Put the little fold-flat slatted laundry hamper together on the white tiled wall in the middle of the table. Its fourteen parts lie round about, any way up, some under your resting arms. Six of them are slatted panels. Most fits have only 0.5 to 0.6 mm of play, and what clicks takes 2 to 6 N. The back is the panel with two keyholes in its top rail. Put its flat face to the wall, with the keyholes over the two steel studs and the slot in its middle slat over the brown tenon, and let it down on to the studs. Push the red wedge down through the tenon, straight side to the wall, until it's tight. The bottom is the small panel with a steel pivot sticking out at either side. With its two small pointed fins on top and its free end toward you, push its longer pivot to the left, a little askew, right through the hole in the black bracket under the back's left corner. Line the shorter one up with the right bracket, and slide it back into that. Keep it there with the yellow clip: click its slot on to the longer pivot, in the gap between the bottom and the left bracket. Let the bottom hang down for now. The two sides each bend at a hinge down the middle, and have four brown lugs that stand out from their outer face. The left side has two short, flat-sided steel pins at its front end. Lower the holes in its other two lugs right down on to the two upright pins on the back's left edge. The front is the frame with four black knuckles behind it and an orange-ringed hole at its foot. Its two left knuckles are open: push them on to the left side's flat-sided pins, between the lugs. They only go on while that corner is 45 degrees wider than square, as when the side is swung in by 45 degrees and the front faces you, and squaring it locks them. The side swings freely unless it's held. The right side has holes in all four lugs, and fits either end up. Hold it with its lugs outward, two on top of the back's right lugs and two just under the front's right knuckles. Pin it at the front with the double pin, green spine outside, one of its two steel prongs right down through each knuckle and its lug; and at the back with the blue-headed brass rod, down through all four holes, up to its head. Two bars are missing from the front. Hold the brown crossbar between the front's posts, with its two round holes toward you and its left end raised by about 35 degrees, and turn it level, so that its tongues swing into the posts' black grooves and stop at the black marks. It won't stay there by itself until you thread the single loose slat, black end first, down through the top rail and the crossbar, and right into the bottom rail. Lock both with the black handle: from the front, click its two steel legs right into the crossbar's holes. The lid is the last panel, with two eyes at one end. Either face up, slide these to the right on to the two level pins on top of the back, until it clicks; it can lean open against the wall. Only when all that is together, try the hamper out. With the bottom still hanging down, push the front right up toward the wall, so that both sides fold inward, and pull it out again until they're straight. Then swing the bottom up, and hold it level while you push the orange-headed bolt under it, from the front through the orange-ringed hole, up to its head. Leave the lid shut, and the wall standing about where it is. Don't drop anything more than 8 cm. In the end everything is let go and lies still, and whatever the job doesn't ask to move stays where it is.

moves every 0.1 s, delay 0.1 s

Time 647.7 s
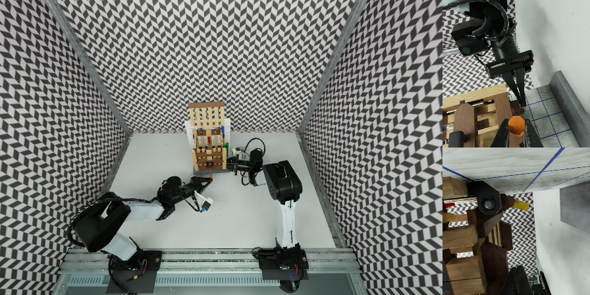C551 R496695384402504520503600491000 L489689356581520555474597502012

L499503501
L499503501
L499503501
L499503501
L499502501
L499502501
L499503501
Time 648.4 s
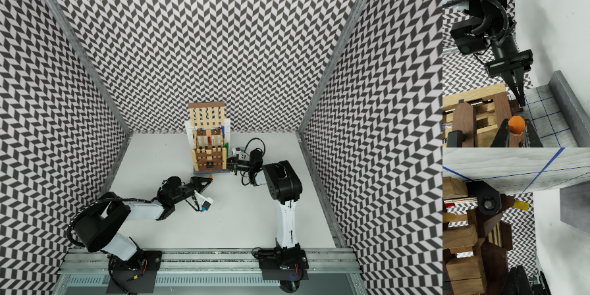C551 R496695384402504520503600491000 L488689356580520556475597501012

L500502500
L500502500
L500502500
L500502499
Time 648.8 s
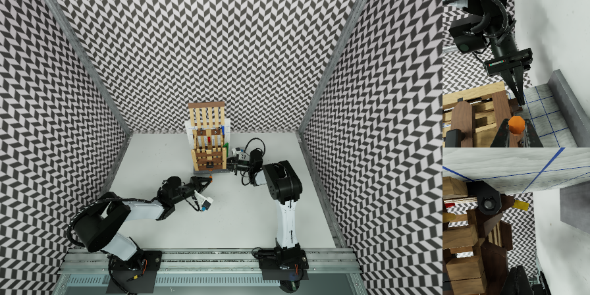C551 R496695384402504520503600491000 L488689356580521556475597500012

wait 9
L500501501
L500501503
L500501504
L500500505
L500498506
L500495507
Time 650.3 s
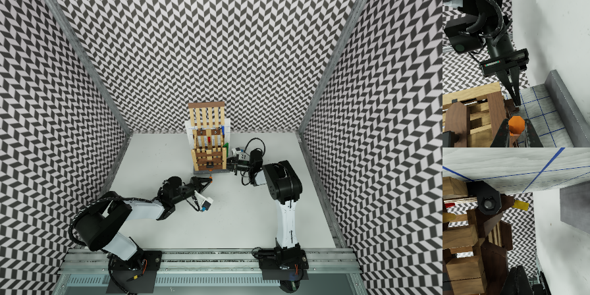C551 R496695384402504520503600491000 L488691357580522556474597499012

L501494508
L501494509
L501494508
L500493508
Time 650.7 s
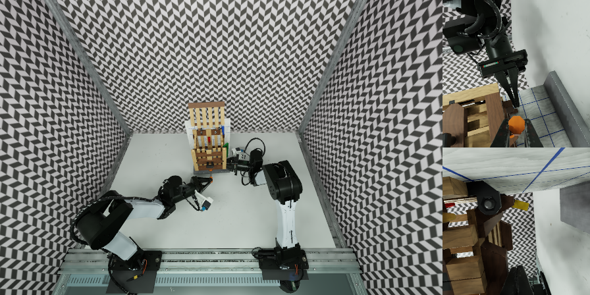C551 R496695384402504520503600491000 L489692357581523555474597498012

L499493508
L499493508
L499492508502498499490
L499493507502498499490
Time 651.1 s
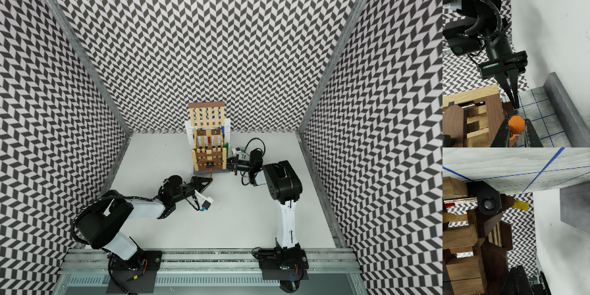C551 R496695384402504520503600491000 L489692357581523554474597498012

L498493507502498499490
L498493506503498499490
L498493506503498499490
L498493506503498499490
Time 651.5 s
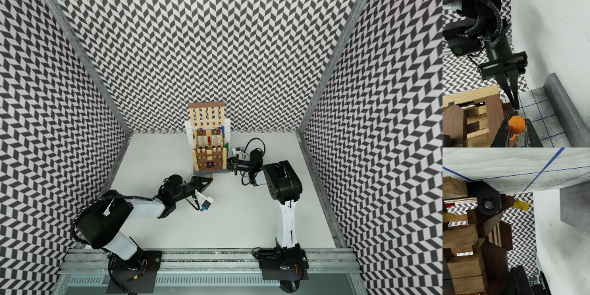C551 R496695384402504520503600491000 L489692357581523553474597498012

L498493506503498499490
L498493506503498499490
L499494505503498499490
L498494505503498499490
L498494505502498499490
L498494505502498499490
L499494505502498499490
L499494505502498499490
L500494501503498499490
L501494498503498499490
L501494495503498499490
L501494494503498499490
L501494492503498498490
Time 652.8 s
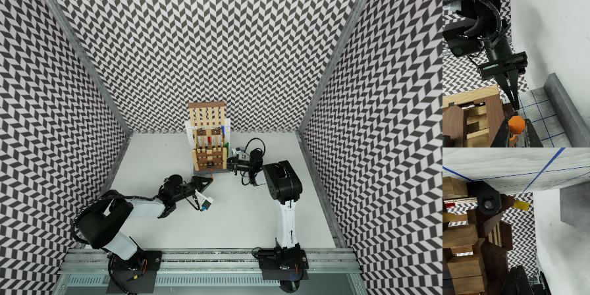C551 R496695384402504520503600491000 L489692357581523554473596498012

L501494489503498498490
L501494486503499498490
L500496486
L499497486
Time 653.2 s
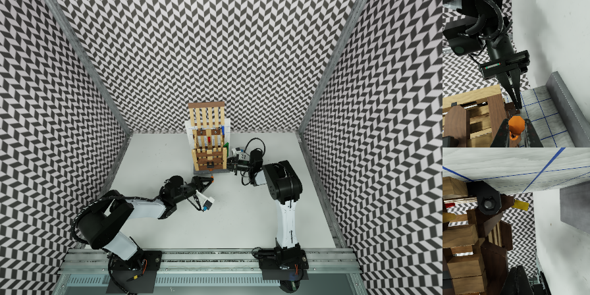C551 R496695384402504520503600491000 L490690357580521557474597500012

L499499486
L500500485
L501502483498504500490
L501503483498504500490
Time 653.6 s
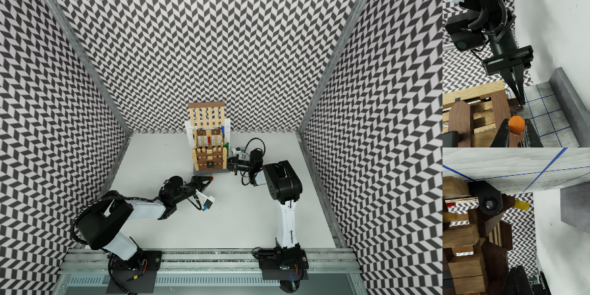C551 R496694384402504520502600491000 L489689358578520559474597501012

L502503485498504500490
L503504488498504500490
L504505491498503500490
L503508493497503501490
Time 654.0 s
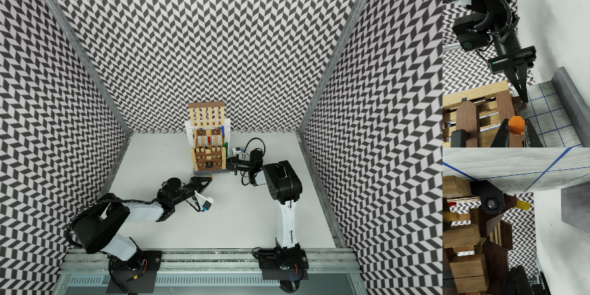C551 R496694384402504520502600492000 L488688356579518559476597503012

L502508495497502501490
L501506497497501501490
L501506497497501501490
L501506497
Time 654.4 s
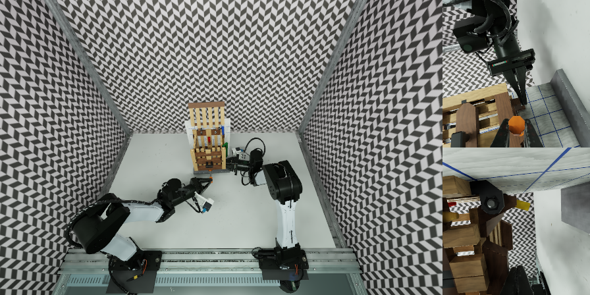C551 R496694384402504520502600492000 L489688355579519558476597502012

L501505498
L500504499
L501503499
L500502499
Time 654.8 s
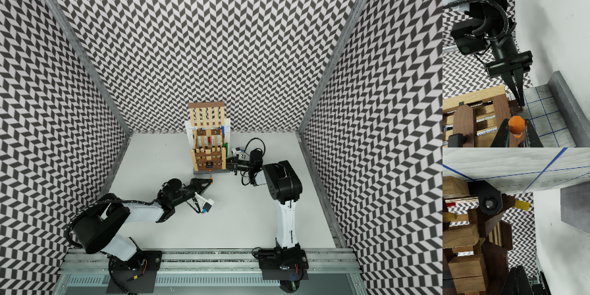C551 R496695384402504520502600491000 L489690354580520557475597500012

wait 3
L498499501
L495497502499500499490
L495497502
L496497504
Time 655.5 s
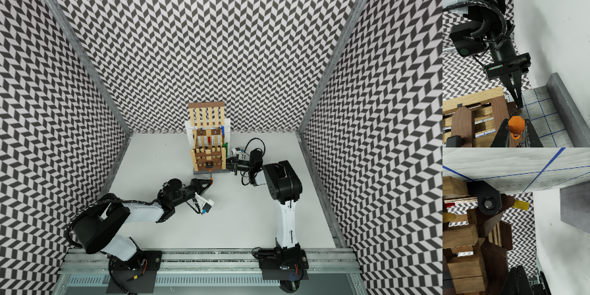C551 R496695384402504520503600491000 L489690354580521556475597499012

L496496508
L496495508
L497495507
L499495506
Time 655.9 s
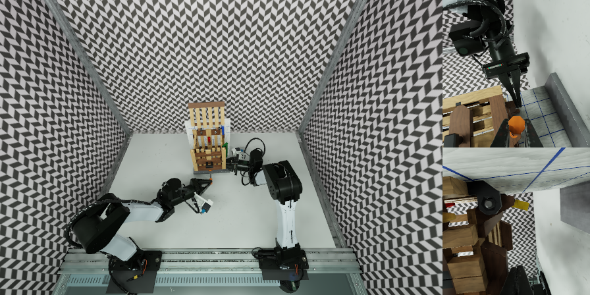C551 R496695384402504520503600491000 L488690354580522555475597499012

L499495506
L499495506
L499495506
L500495505
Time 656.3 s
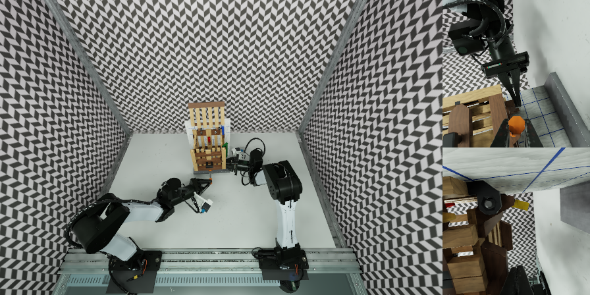C551 R496695384402504520503600491000 L488690355580521556475597499012

L501496503
L501498501
hold
hold
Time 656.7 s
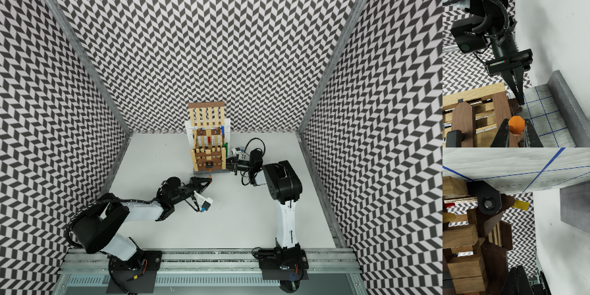C551 R496695384402504520503600491000 L488689356580520556476597499012

L500500502
L500500503
L499501504
L499502505
L499504505
L499504506
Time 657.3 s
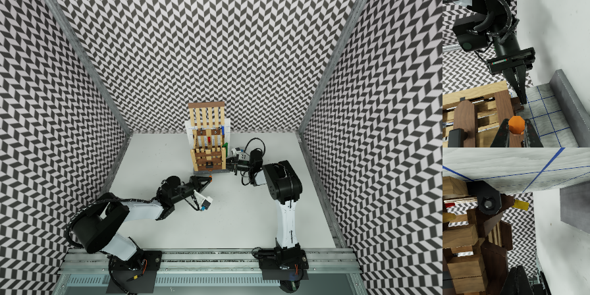C551 R496695384402504520503600491000 L488688357581520556476597500012

L499503507
L498503507
L498503507
L497502507
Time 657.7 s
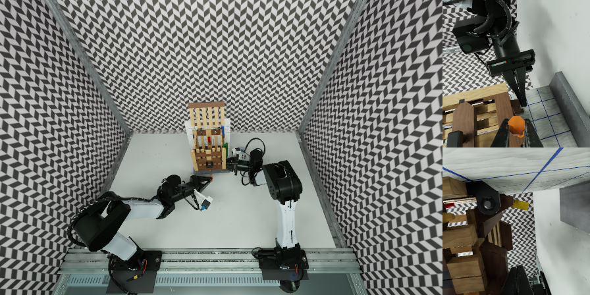C551 R496695384402504520503600491000 L489689357582520554477597500012

L497502507
L496502507500497502490
L496502507500497502490
L497502506
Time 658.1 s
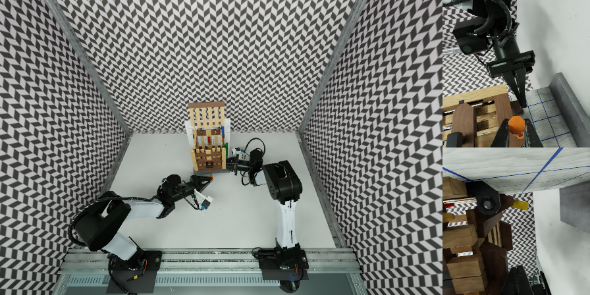C551 R496695384402504520503600491000 L489689357582520553477597499012

L496502506
L496502505
L497501505
L497501505
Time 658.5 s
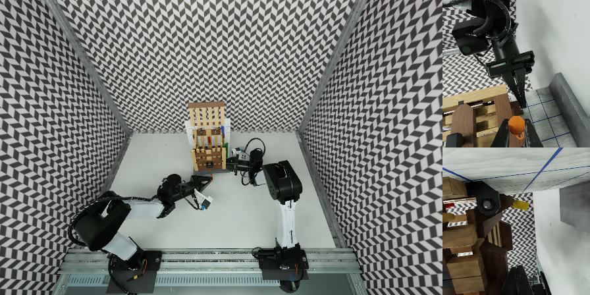C551 R496695384402504520503600491000 L489689357582521553476597500012

L497501505
L497501505
L497501505
L497501504
L497501504
L497501505
L497501505
L497501504
L498501501
L499502498500498500490
L500502495
L500502494
L500503491
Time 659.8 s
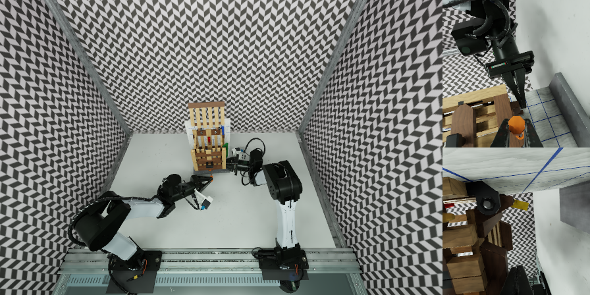C551 R496695384402505520503600491000 L489689357582521554475597500012

L500502489
L500503486
L500503486
L500501486
